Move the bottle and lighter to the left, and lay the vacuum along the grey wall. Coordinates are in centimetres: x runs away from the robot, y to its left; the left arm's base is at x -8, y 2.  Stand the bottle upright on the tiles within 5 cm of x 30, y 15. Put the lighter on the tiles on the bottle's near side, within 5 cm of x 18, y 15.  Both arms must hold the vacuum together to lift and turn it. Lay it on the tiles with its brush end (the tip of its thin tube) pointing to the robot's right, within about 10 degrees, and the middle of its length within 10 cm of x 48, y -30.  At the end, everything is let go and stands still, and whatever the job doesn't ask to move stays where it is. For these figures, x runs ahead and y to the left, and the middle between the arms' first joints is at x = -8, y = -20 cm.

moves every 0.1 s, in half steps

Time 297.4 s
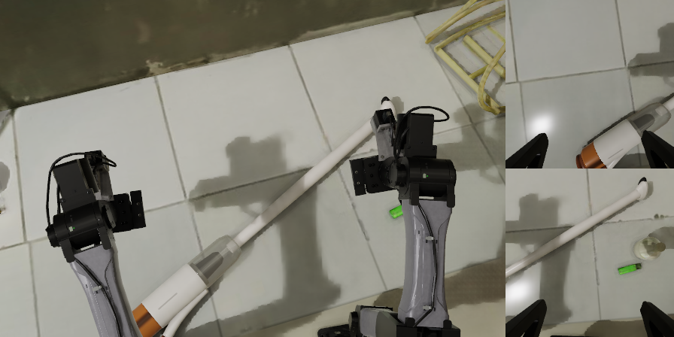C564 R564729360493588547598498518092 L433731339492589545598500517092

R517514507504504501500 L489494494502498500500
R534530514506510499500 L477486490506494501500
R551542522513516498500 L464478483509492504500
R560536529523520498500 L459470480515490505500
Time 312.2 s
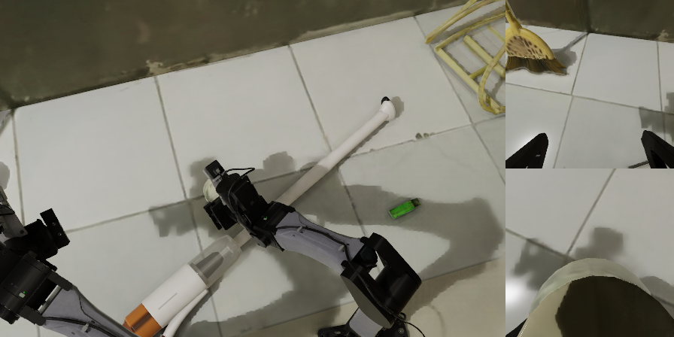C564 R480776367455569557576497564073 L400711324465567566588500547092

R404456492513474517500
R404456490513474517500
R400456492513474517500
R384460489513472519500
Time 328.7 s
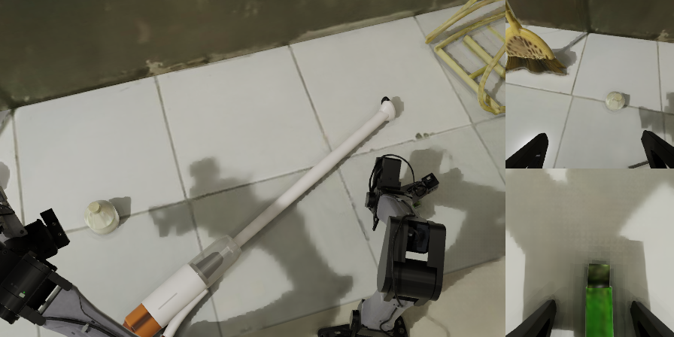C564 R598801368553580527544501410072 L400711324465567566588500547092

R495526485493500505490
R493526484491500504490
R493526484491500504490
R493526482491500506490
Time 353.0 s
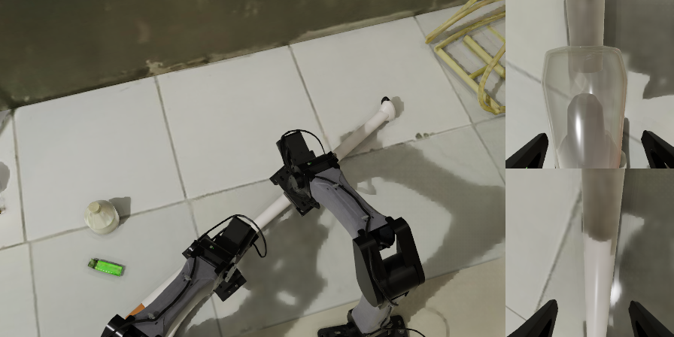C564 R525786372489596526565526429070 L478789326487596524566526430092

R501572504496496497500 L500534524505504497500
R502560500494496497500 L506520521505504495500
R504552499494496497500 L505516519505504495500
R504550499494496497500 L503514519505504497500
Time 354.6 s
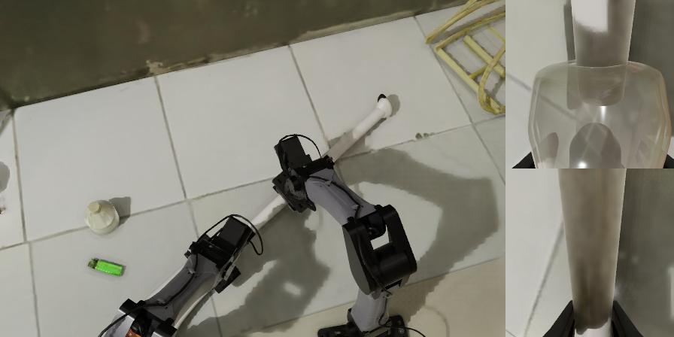C564 R524795374489596526565526429032 L476797331485595528567531432072

R503534492494496497490 L511504498495506495490
R503534492494496497490 L511504498495506493490
R505532493496496497490 L511504498495506493490
R505532493496496497490 L511506498495506493490
R505534493494496497490 L511506498495506495490
R505534493494496497490 L511504498495506495490
R505534493496496497490 L511504498495506493490
R503532492496496497490 L511504498495506493490
R505532493494496497490 L511506498495506493490
R505534493494496497490 L511504498495506495490
R503534492496496497490 L511504498495506495490
R505532493496496497490 L511506498495506493490
R505534493494496497490 L511506498495506493490
R505514493494496497490 L511488498495506493490
R505494495494496497490 L510470500495508495490
R517460509494500497490 L517446519495510493490
R525428527496502497490 L525422541495512493490
R543408555498508500490 L534406578499518496490
R554406571500512500490 L542404603500522498490
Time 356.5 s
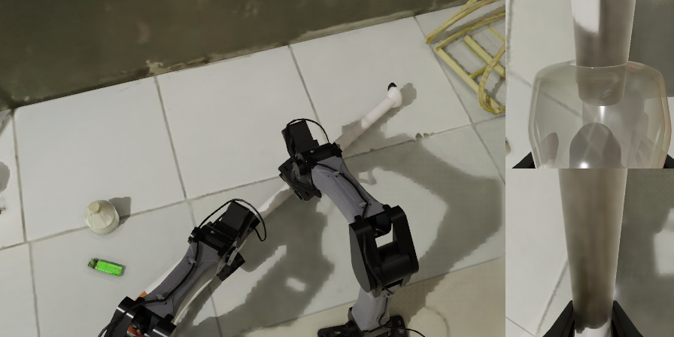C564 R528787378491596525564525428032 L479790336488595528566528430072

R555432565498512502490 L543426599498522498490
R549456554496512501490 L539444585496522499490
R543472543493510503490 L534456571494522501490
R522484524493506505490 L520466544494518501490
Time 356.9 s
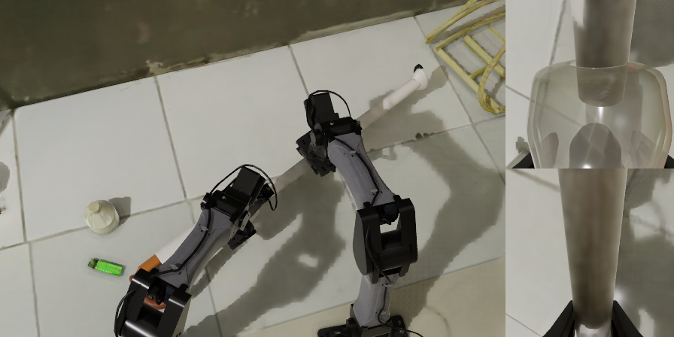C564 R539778391495596527558525423032 L487782353491595529560529425072

R523488531497508506490 L521472553498518502490
R525492539499508508490 L521476561500518502490
R535492553501512508490 L529476583500522502490
R523492543501508508490 L522476567502520502490
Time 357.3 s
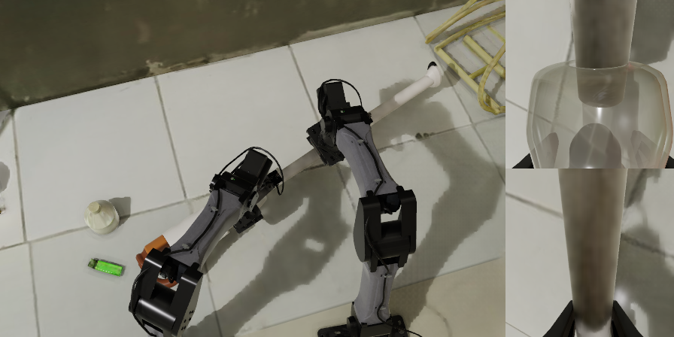C564 R546778397496596527554524419032 L491782362492595529556528422072

R519492540502508509490 L518476566504520503490
R516490546502510509490 L514476570504520503490
R524492557504512509490 L520478589506524503490
R516492544504510509490 L515478572506522503490
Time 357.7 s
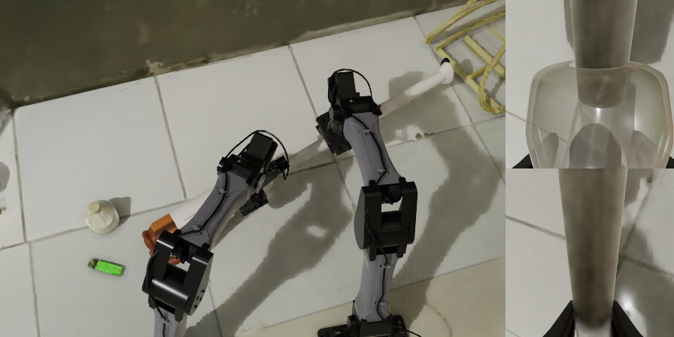C564 R551779405497596528549526417032 L494783373493595530551529419072

R511494541502512509490 L509478571506522503490
R506492544504512509490 L502476578506524503490
R507492558506516509490 L500474598508528503490
R502492543504514509490 L500476575506524503490
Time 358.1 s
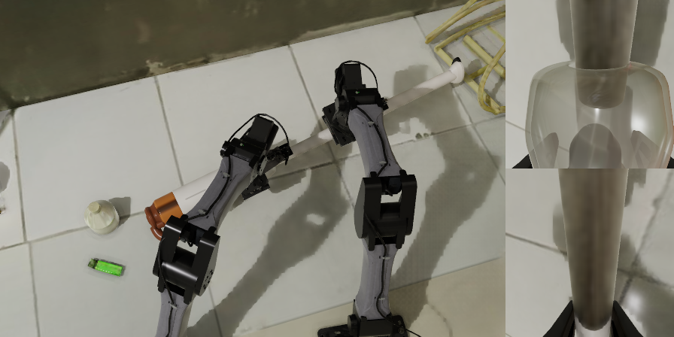C564 R555779412498595530543527414032 L496784384494595532545531416072

R489492537504514509490 L489476571506526501490
R479492535502516509490 L476474573504526503490
R474492540503522507490 L467474588506532503490
R477492534505518505490 L473476568506526503490
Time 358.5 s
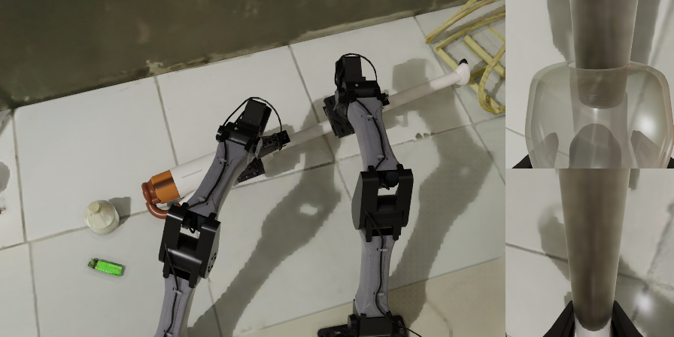C564 R554780418499595531536529411032 L494785395497594533538532413072

R461494523503518505490 L457476557504526501490
R448494517501520504490 L443474553504526503490
R435490522504522503490 L429472566504528501490
R447490521504518503490 L443474553506524501490
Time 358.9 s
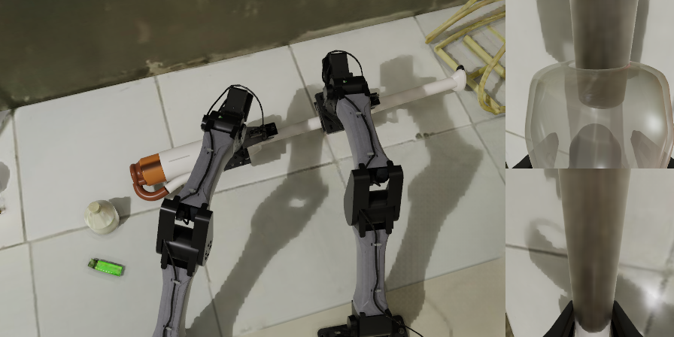C564 R549781420500595530530529409032 L487785402499595532531531410072

R443502512504516503490 L441486542506524501490
R438512507502516500490 L441496534504522501490
R431522508504518501490 L432506540506524501490
R445516512504516501490 L446500539508522501490
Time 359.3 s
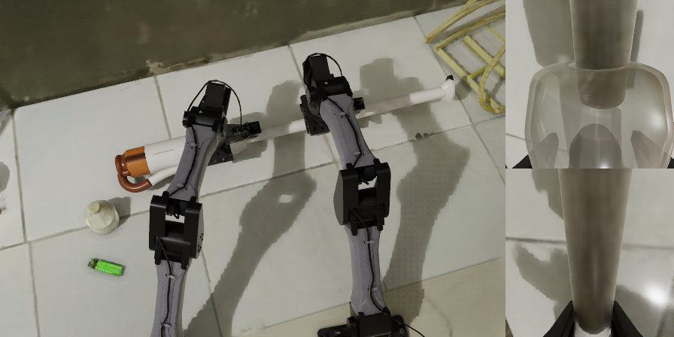C564 R540785419502596528523527406032 L476789406502596529525528407072

R457524514508514501490 L459506535510518500490
R470522519510510500490 L473508536514516501490
R476526520513510498490 L479514537514514499490
R476532518510510500490 L482518533513516498490
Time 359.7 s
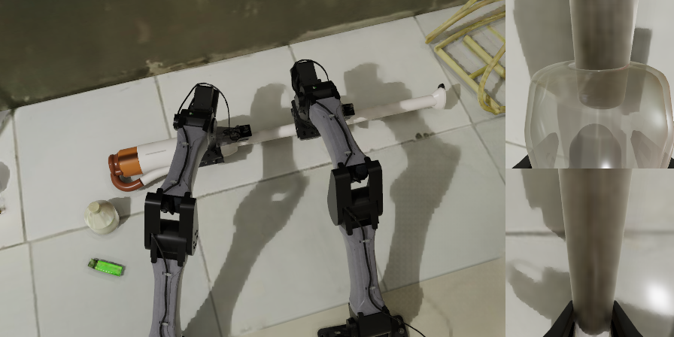C564 R536790419503596527521526406032 L472795407503596529523527406072

R476530518510510502490 L480512531512514500490
R478524520512508502490 L484508530514514501490
R480524519510506500490 L487508528512512500490
R483524515508508499490 L487512526512512500490
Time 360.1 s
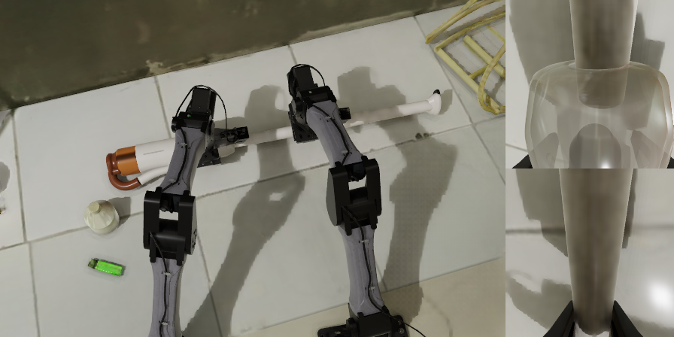C564 R534793420502596528520527406032 L470797408501595530521529407072

R485522514509508498490 L487514524511512498490
R486526512507508497490 L487518524509512498490
R486528510507508497490 L488522522509514498490
R486524510507508497490 L490522521507512497490
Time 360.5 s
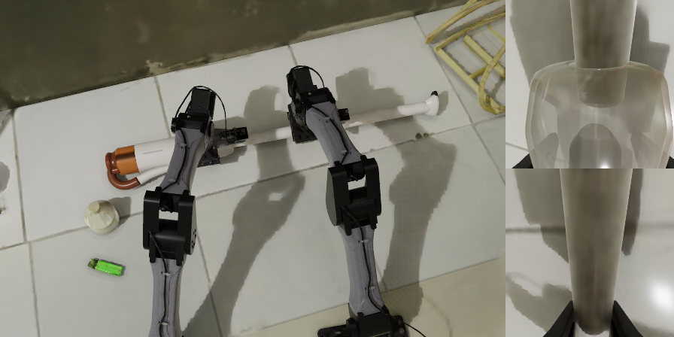C564 R533795420501596529520528406032 L469797408501595531521530407072

R486524508505508497490 L490522521507512497490
R486520508505508497490 L490522521507512497490
R486520508505508497490 L490522519507512497490
R488520508505508495490 L490522519507512497490
R488520508505508497490 L490522519507512497490
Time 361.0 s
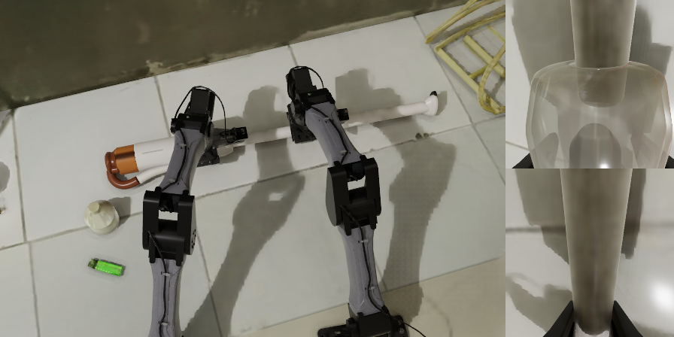C564 R533795420501595530520529406032 L469797409501595532521532407072

R491520506505508497490 L493522517505512497490
R491520504503508496490 L495522515505512497490
R491520502503508496490 L495522515505512497490
R491520502503508496490 L495522515505512497490
R491520502503508496490 L495522515503512496490
R491520502503508496490 L495522515503512496490
R491520502503508496490 L495522515503512496490
R493520503503508496490 L495522513503512496490
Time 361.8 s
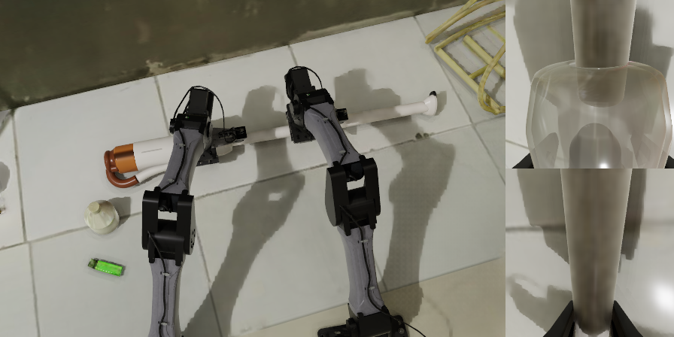C564 R532795421502595531519530407032 L468797410501594534520533408072

R493520503501506496490 L496522511503512496490
R496520501500506498490 L498522510501510496490
R500520498 L503522507501510496490
R500520498 L504522503499510496490
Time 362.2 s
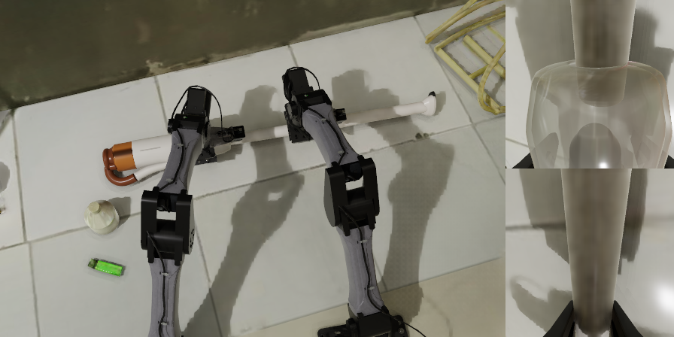C564 R532795421502595533518532407032 L468797411501594535519534408072

R500520498 L504522503499510496490
R500520498 L504522503499510496490
R500520498 L504522503499510496490
R500520498 L504522503499510496490
R500520498 L506520503499510496490
R503520496 L506520503499508496490
R503520496 L506520499496508497490
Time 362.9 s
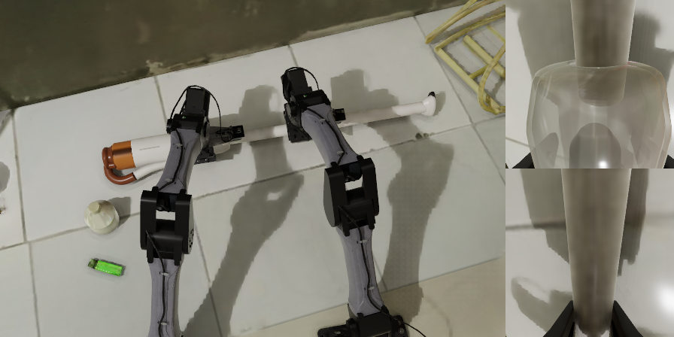C564 R531795422503594533518532407032 L467797411502593536519535408072

R500500500500500500490 L500500500500500500490
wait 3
R500500500500500500508 L500500500500500500508
hold
hold
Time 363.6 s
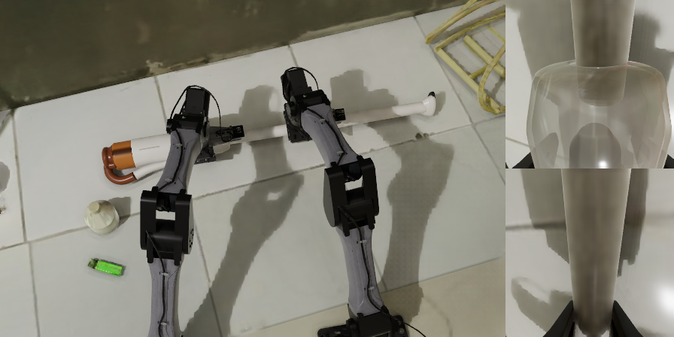C564 R531795422503594534518532407032 L467797411502593536519535408072

hold
hold
R500500500500500500539 L500500500500500500520
R500500500500500500539 L500500500500500500520
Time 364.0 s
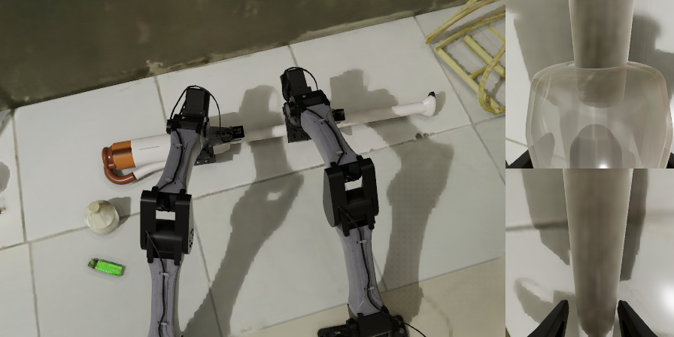C564 R530795423503594535515534407059 L467797412502593537517536408085

R503502496498496500522 L500500498498498500512
R508504489494494497500 L500506488494496499500
R510506488493492495500 L500506488494494499500
R512504488493492495500 L500506488494494499500
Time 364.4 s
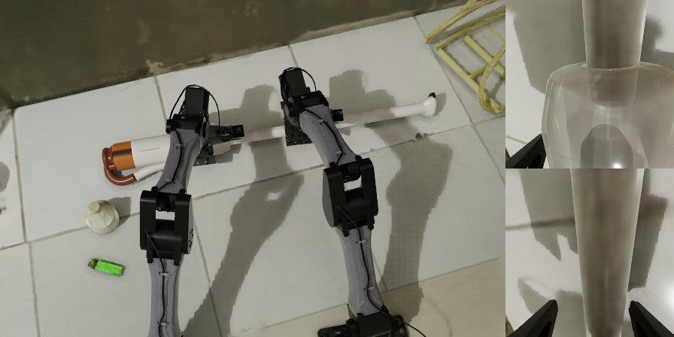C564 R530795423502593536514536408070 L467796413502592538516537409091

R511482486493492495500 L500484488496494499500
R511462484493492495500 L501462486498494498500
R511426474493492495500 L500422480507494497500
R511392465493492495500 L499382473513492496500
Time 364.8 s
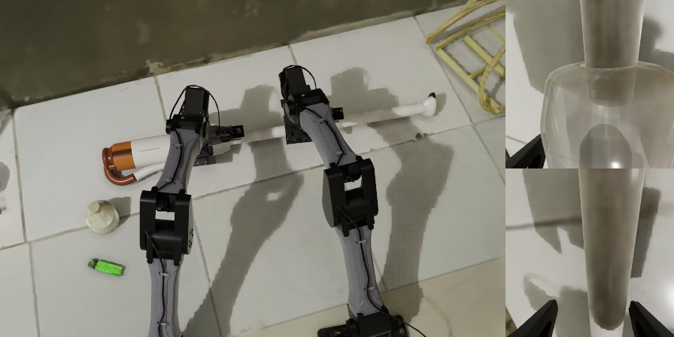C564 R529792423502593536513536408070 L467796412502593538516537408091

R512372445493492495500 L499346461519492495500
R514392446493492495500 L500350476521492496500
R519382432495492495500 L499334471527492495500
R528376416497492495500 L498348447525494495500
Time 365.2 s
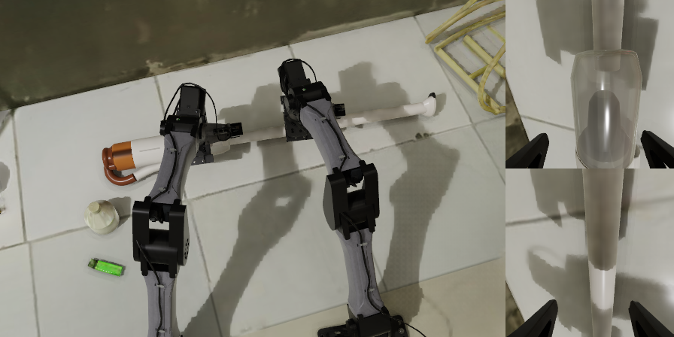C564 R529784420502594534514534407070 L467784408503590543516542411091

R533372396499492496500 L495360416525494495500
R531396408497492495500 L499376441525494495500
R527422432497492495500 L501388472525494495500
R521452451495492493500 L505408497521494496500
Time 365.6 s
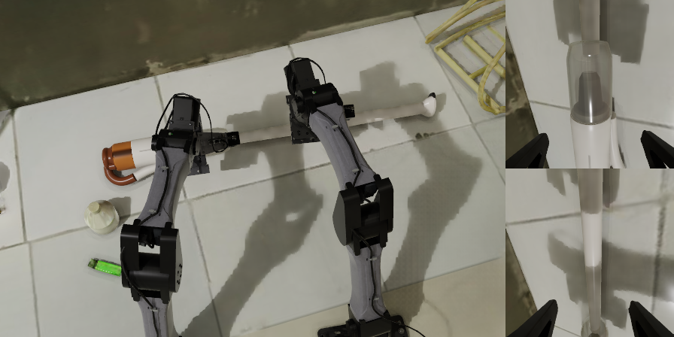C564 R531769411501593537513537408070 L466773397503588547516546413091

R521472453491492492500 L504432489515494497500
R521468451493492493500 L501434482513494496500
R521456453497490495500 L502428478513494496500
R521448453499490496500 L503418482515494497500
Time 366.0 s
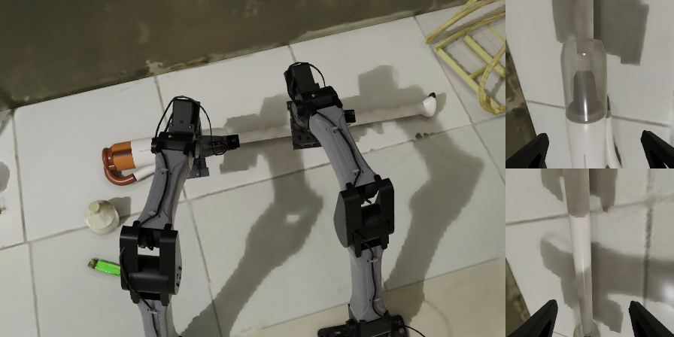C564 R532772408502594534513533407070 L465774395503589546516545412091

R520444459501490496500 L503416482517494497500
R519450465499490496500 L503424484515494497500
R516458468499490496500 L503432486513494496500
R516462470497490495500 L503434492513494496500
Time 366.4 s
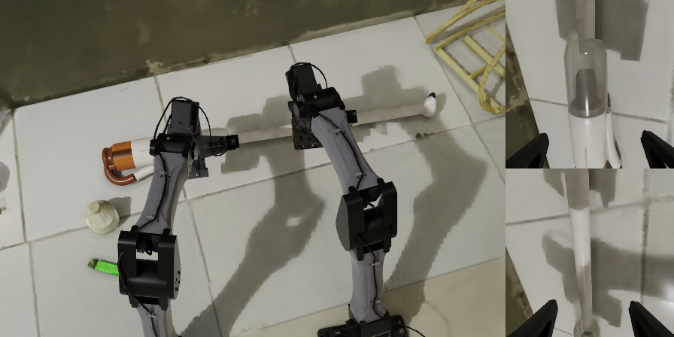C564 R532769406502594535513534407070 L465771394503588548516547413091

R516462470497492495500 L503436492513494496500
R516462470497492495500 L503434492513494496500
R516462470497490495500 L503434492513494496500
R516462470497490495500 L503434492513494496500
R516462470497490495500 L503436492513494496500
R516462470497490493500 L503436492513494496500
R516462470497490493500 L503440492511494496500
R515464474499492496500 L503448492509494498500
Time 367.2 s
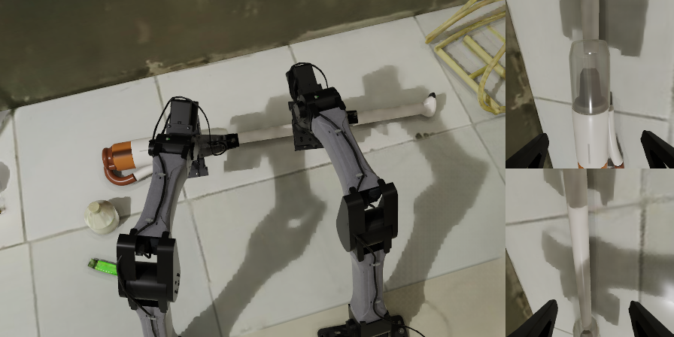C564 R532768406502594535513534407070 L465769394503587549516548414091

R515468476499492496500 L503454492509494498500
R514470478499492496500 L503454494509494498500
R514472478497492495500 L501454494509492498500
R514474478497492495500 L501454494509492498500
R514474478497492495500 L499454494509492498500
R514474478497492495500 L499454494509492498500
R514474478497492495500 L499454494509492498500
R514474478497492495500 L499454494509492498500
R514474478499492496500 L499454494509492498500
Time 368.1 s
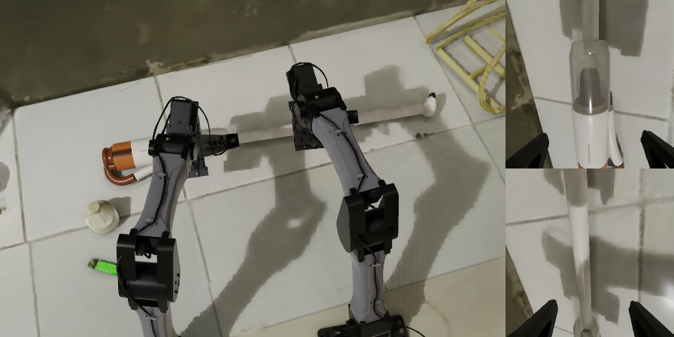C564 R532768405502594535513534407070 L465769394503587549516548414091

R514474480499492496500 L499454494509492498500
R512474482499492496500 L499458494507494497500
R512482482497492495500 L499472496504494499500
R511486484497494495500 L498488498
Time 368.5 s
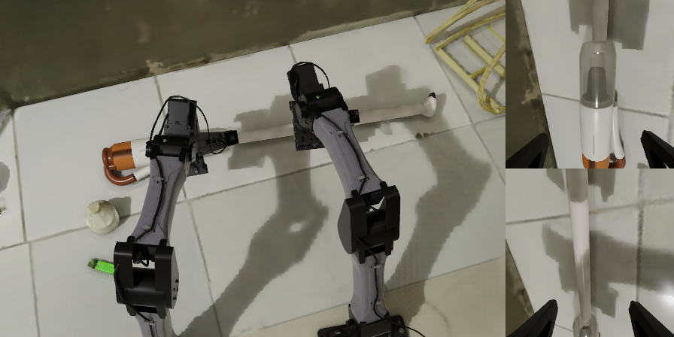C564 R533766404502594535514534407070 L465764394504585553519552416091

R511486486497494495500
R511486486497494495500
R511486486497494495500
R510484488499494496500
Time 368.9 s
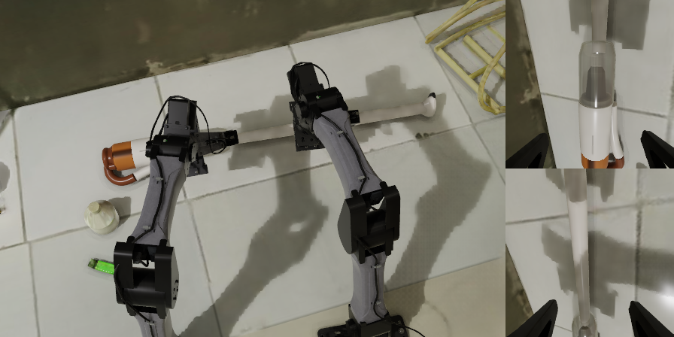C564 R533766404502594534514534407070 L465764393504585553519551416091

R510484488499494496500
R510484490499494496500 L500496502
R510484490499494496500 L502494502
R510484488499494496500 L501494504
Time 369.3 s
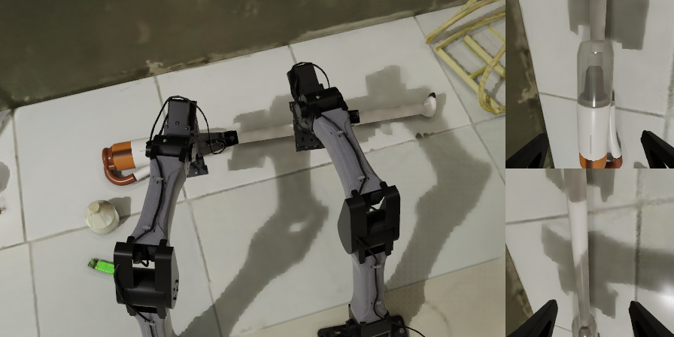C564 R533766404502594534514534407070 L465764393504585552520550416091

R510484490499494496500 L501494504
R510484490499494496500 L501494504
R510484490499494496500 L501494504
R510484490499494496500 L501494504
R510484488499494496500 L501494506
R510484492 L501494504
R507484493 L501494504
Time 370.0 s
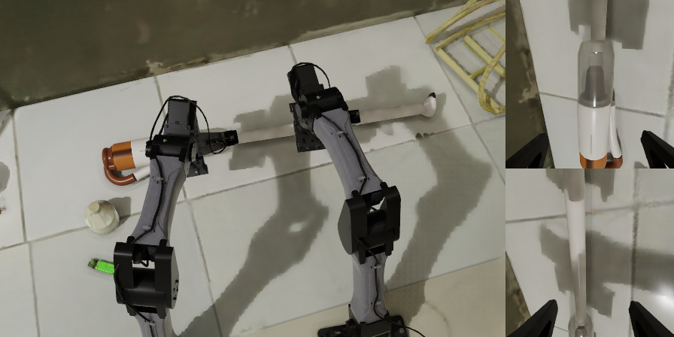C564 R533766403503594533517532407070 L465764393504585552520550416091

R507486497 L501496504
R507486497 L501496504
R507486497 L501496504
R506486499 L501498504
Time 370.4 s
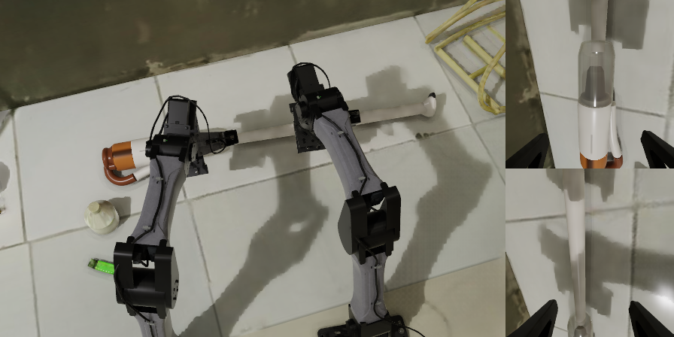C564 R533766403503594533517532407070 L465764393504585552520551416091

R506486499 L501498504
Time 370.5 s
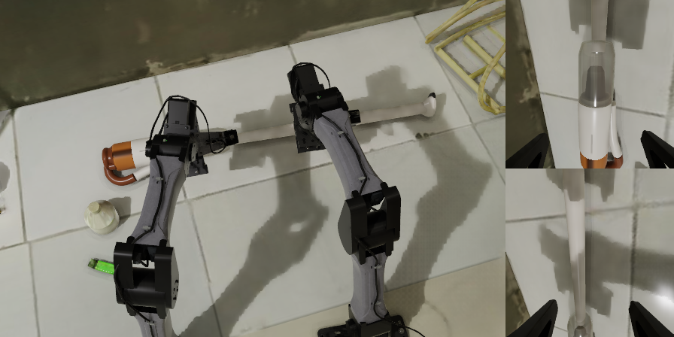C564 R533766403503594533517532407070 L465763393504585552520551416091

done
